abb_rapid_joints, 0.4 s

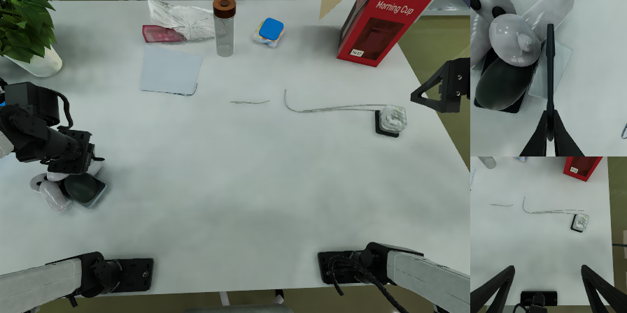R joints -12 76 99 -83 -5 -11, 277 -351 317, 51 -1 -86, 1 -100 2, 94. L joints 12 86 55 -45 -7 -73, 286 394 73, 20 17 -96, 98 -9 19, 9. Camera 67 10 559, 40 -3 -91, -3 -100 1
T_ROB_R: MoveAbsJ [-11.7,76.1,99.1,-82.7,-5.2,-11.3], vmax, fine, tool0;
T_ROB_R: g_MoveTo 94.0;
T_ROB_L: MoveAbsJ [12.3,85.7,54.7,-45.4,-7.3,-72.7], vmax, fine, tool0;
T_ROB_L: g_MoveTo 8.9;

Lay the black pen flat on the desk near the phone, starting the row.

T_ROB_L: MoveAbsJ [12.2,83.2,58.6,-51.7,-7.6,-72.8], vmax, fine, tool0;
T_ROB_L: g_MoveTo 0.0;
